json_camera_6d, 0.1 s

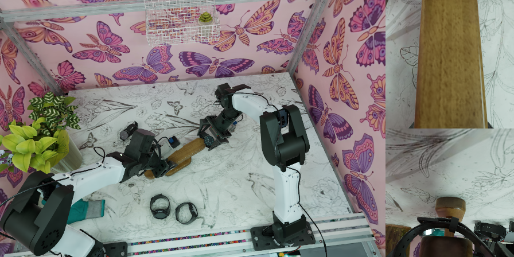R 49 47 900, -56 66 51, 54 75 -38, 74. L -80 118 867, 58 10 81, 53 71 -46, 49. Camera 865, -2 -54 -84
{"right": {"position": [0.049, 0.047, 0.900], "rotation": [0.633, -0.060, 0.772, 0.539, 0.750, -0.383], "gripper": 0.074}, "left": {"position": [-0.080, 0.118, 0.867], "rotation": [0.619, -0.700, -0.356, 0.533, 0.708, -0.464], "gripper": 0.049}}

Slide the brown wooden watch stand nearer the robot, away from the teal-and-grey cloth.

{"right": {"position": [0.032, 0.055, 0.897], "rotation": [0.637, -0.046, 0.769, 0.521, 0.761, -0.386], "gripper": 0.069}, "left": {"position": [-0.080, 0.118, 0.867], "rotation": [0.619, -0.700, -0.356, 0.534, 0.707, -0.463], "gripper": 0.044}}
